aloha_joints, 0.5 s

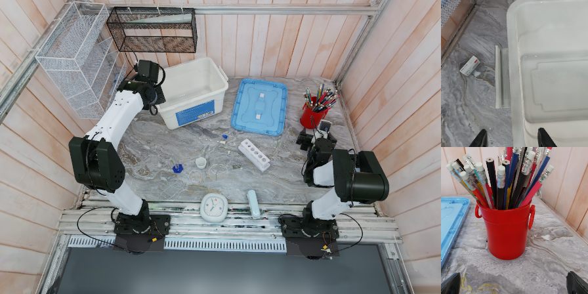R joints -4 88 11 65 13 2, 355 -367 100, 93 -28 -21, -29 -96 2, 92. L joints -9 92 84 -45 -20 -26, 426 295 214, 61 25 -76, 39 -92 1, 43. Camera -193 0 880, 52 3 -86, 2 -100 -1
[-0.157, 1.612, 1.474, -0.789, -0.345, -0.447, 0.47, -0.068, 1.534, 0.195, 1.127, 0.223, 0.030, 1.00]

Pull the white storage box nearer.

[-0.156, 1.689, 1.560, -0.856, -0.365, -0.497, 0.46, -0.068, 1.534, 0.195, 1.127, 0.223, 0.030, 1.00]
